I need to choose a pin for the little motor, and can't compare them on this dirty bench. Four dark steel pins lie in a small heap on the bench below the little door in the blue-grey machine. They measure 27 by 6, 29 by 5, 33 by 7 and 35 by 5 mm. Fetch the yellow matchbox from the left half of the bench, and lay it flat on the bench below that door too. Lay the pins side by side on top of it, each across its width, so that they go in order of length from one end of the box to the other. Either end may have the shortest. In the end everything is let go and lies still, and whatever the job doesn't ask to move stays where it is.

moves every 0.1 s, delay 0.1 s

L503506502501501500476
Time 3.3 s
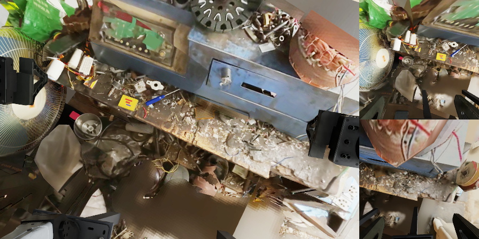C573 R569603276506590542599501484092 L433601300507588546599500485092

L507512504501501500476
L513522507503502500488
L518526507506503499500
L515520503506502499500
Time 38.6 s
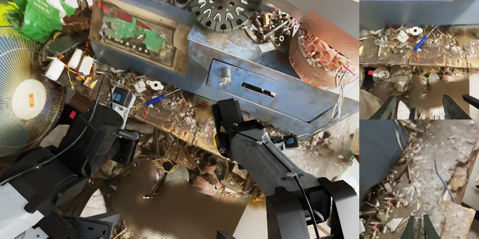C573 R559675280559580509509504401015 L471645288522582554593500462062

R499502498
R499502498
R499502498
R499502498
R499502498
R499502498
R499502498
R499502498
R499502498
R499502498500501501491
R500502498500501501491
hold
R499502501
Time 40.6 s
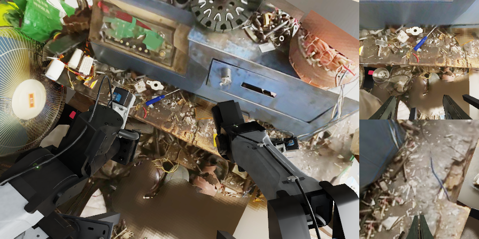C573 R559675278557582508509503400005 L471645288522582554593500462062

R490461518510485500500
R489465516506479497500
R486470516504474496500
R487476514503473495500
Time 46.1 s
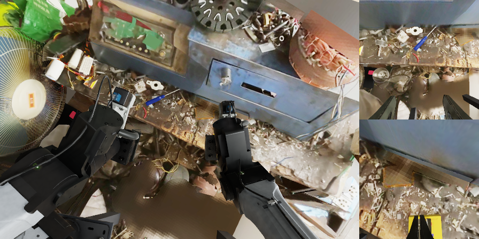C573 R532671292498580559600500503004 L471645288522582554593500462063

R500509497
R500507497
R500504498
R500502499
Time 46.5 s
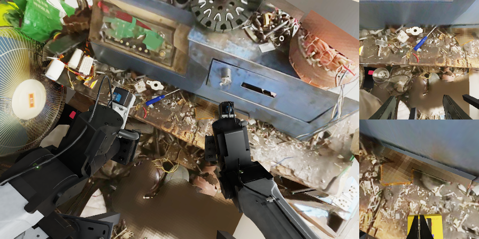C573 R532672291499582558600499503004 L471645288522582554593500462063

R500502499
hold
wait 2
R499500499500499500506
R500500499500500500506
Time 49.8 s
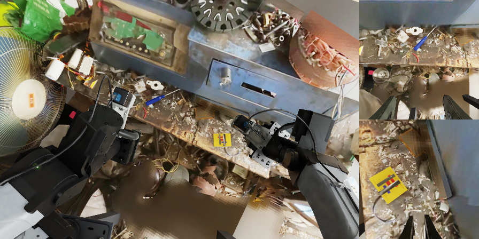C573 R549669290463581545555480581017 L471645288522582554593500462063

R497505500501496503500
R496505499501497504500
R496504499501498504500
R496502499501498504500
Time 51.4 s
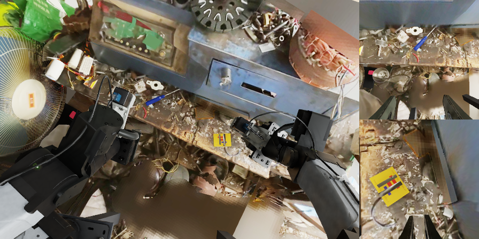C573 R549671290459580544552481583017 L471645288522582554593500462063

R499505496498500500500
R499508496497500501500
R499509496497500501500
R499507497
R499506497498500500500
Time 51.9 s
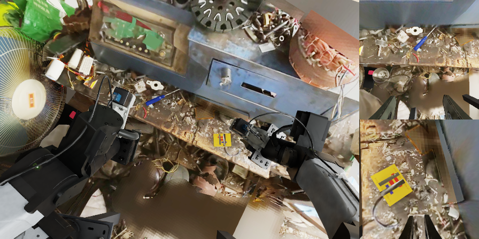C573 R548673289458580542552484584017 L471645288522582554593500462063

R499507496497500501500
R499507496497500501500
R499504498
R500503498
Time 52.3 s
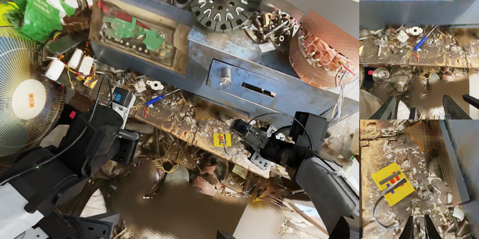C573 R548675289457581541552485584017 L471645288522582554593500462063

R500503498
R500502498
R500503498
R500503498
R500502498
R500502498
R500502499
R500502499
R500502499
R500502499
R500502499
hold
R500502499
hold
R501502499
R501503499
R501503499499500499489
R501503499499500499489
R502502500
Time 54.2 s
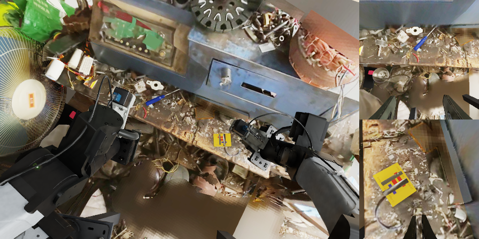C573 R548675288456580540552487584007 L471645288522582554593500462063

R503502500
R503502500
R503502500
R504495503502501497500
R504488506505501497500
R505480508508501496500
R506472511511501495500
R500465511509508498500
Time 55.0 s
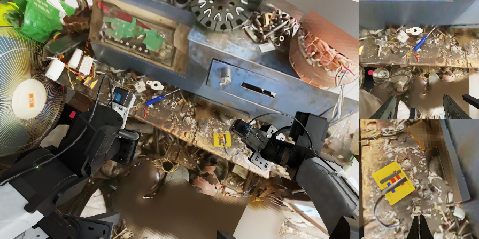C573 R549674289458581541553485584004 L471645288522582554593500462063

R493462510505515502500
R490468508502522505500
R489476507500526507500
R490484505499529509500
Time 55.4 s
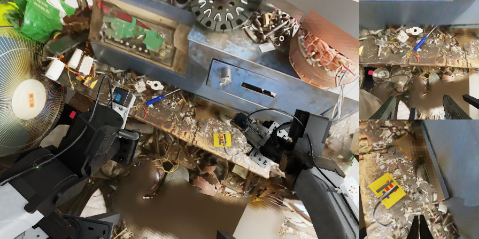C573 R548667291466581549562480576004 L471645288522582554593500462063

R490486506499530510500
R491486506500530510500
R491485506501531510500
R492485506501531510500
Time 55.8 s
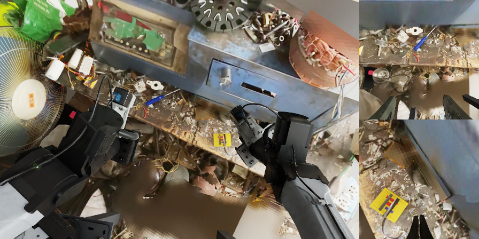C573 R544667291476581553580486558004 L471645288522582554593500462063

R493485507502531510500
R493485507503531510500
R493485507504532510500
R494485507505532510500
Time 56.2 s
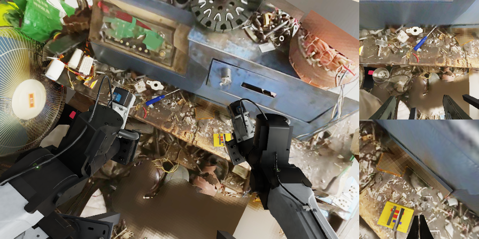C573 R541667292486581557593492535004 L471645288522582554593500462063

R495486508506532510500
R498491506505525508500
R500495504504517507500
R501500502503511505500
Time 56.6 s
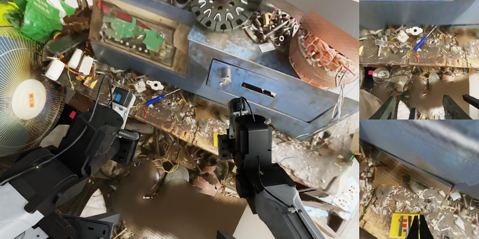C573 R539667292497580560599496510004 L471645288522582554593500462063

R499502502502506504500
R497502502501504503500
R497501502502503503500
R496500502502502503500
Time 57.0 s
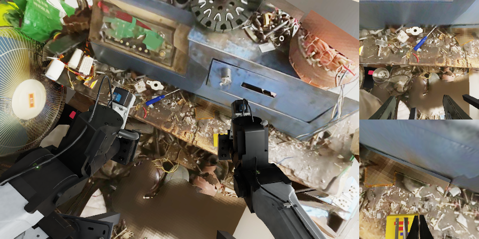C573 R540670292501581559600497503004 L471645288522582554593500462063

R496497502502501503500
R495495503503501503500
R495493504504501503500
R495492504504501503500
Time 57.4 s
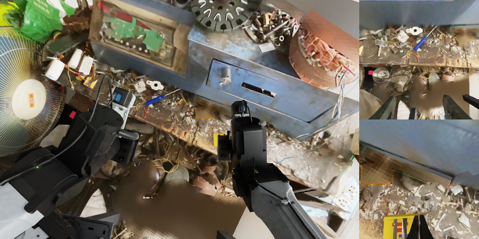C573 R540672292501582558600497502004 L471645288522582554593500462063

R496492503503501503500
R496492503503500503500
R496492503503500503500
R496492503503500502500
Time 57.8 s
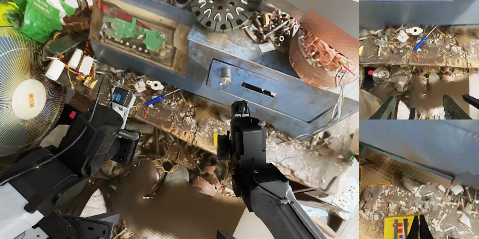C573 R540672292501581558600497502004 L471645288522582554593500462063

R496493503503500502500
R497495502
R499498501
hold
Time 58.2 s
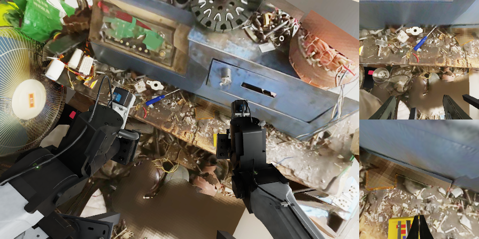C573 R539670292500580560600499501004 L471645288522582554593500462063

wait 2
R499501499499503503500
R497502499499507507500
R497504499498506506500
R498508498497504504500
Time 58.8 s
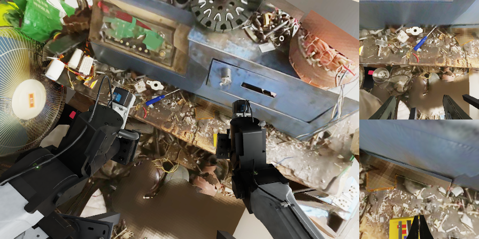C573 R539670292500580560600502498004 L471645288522582554593500462063

R499508498497502502500
R499509497497501500500
R499511496496500500500
R500511496496500500500
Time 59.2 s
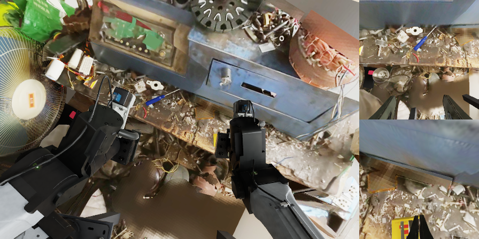C573 R538670292500580560600504495004 L471645288522582554593500462063

R500511497496500499500
R500510497497500499500
R501509498497500499500
R501508498
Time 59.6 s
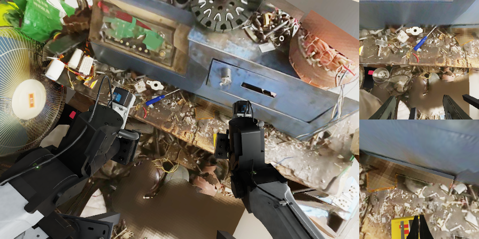C573 R538671292499580559600504495004 L471645288522582554593500462063

R501508497497500500500
R500506498
R500503499
R501502500
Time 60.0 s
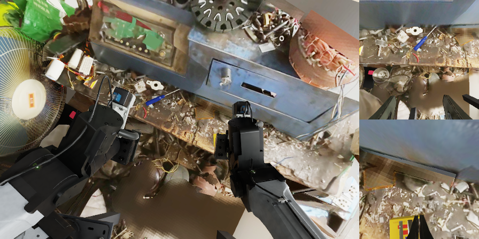C573 R538672292500582558600504495004 L471645288522582554593500462063

hold
hold
R500500500500500500506
R499500500500500500506
hold
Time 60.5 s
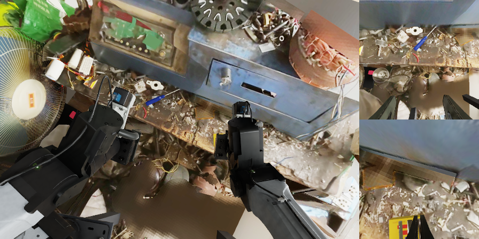C573 R538673291500582557600504495006 L471645288522582554593500462063

hold
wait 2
R500492503503500500500
R499485505505500501500
R499477507508500501500
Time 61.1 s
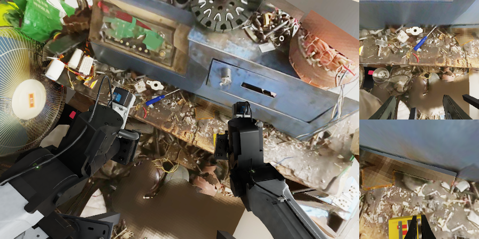C573 R538673291500582557600504495008 L471645288522582554593500462063

R499470509510500502500
R504473504507492500500
R510479500504484498500
R514486497502476495500
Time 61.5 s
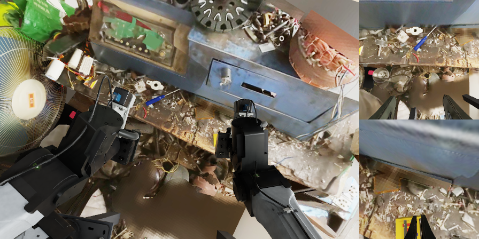C573 R539667292497578562600506497008 L471645288522582554593500462063

R512489497502471494500
R509491496503467494500
R507490498505466494500
R507488500507465494510
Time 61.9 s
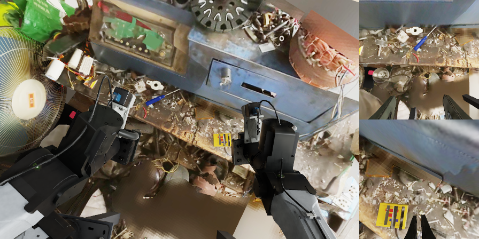C573 R546668289487581557598503518008 L471645288522582554593500462063

R507487502508464493510
R508488504508464493505
R509489504509464493500
R510490503510465494500
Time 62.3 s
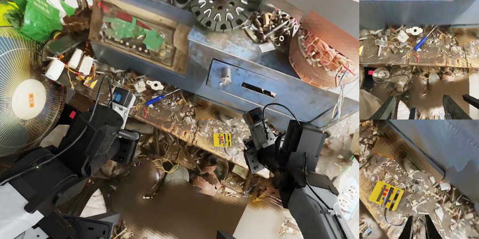C573 R550668286474582550589500546017 L471645288522582554593500462063

R511490504511465494500
R507494505510473496500
R502497507509481497500
R499499506506488499500
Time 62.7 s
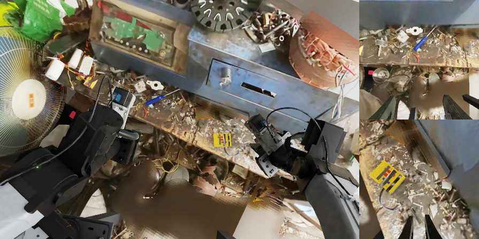C573 R554669285464582544574496568017 L471645288522582554593500462063

R500500506504492500500
R501500506503495500500
R502500507503496500500
R502500507503497500500
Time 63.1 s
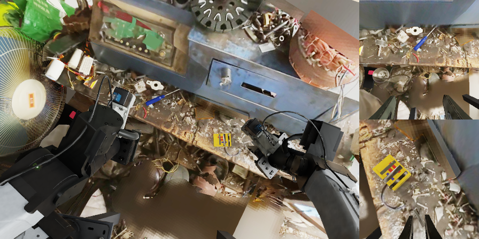C573 R553672284461582541569496573017 L471645288522582554593500462063

R502499507503497501500
R502496507504497501500
R503494507504498500500
R502493508504498500500
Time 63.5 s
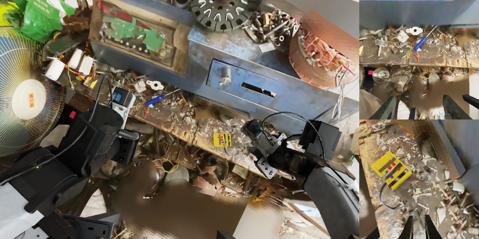C573 R553674283460583540568497573017 L471645288522582554593500462063

R502493508504498500500
R502493508504498500500
R503494508504499500500
R502495506
